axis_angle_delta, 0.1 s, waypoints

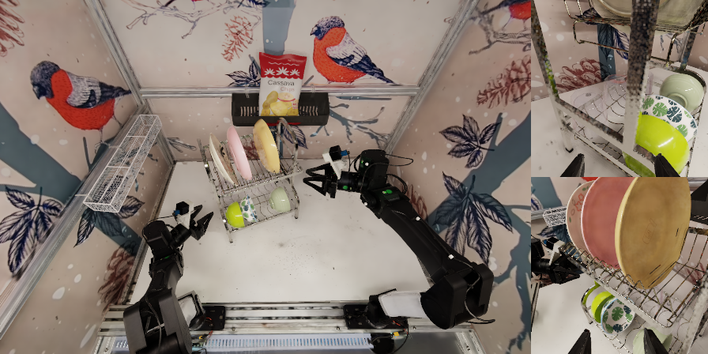R 337 -76 357, 33 93 -17, 93 -35 -14, 37. L 308 284 199, 82 -57 -10, -57 -82 3, 51. Camera -111 62 898, 64 0 -77, -1 -100 -1

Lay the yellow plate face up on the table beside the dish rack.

right position: 0.8 3.2 2.3; rotation: 0.00 0.00 1.00 6.5; gripper: 3.6
left position: -0.7 -0.9 1.3; rotation: 0.14 -0.30 -0.94 5.0
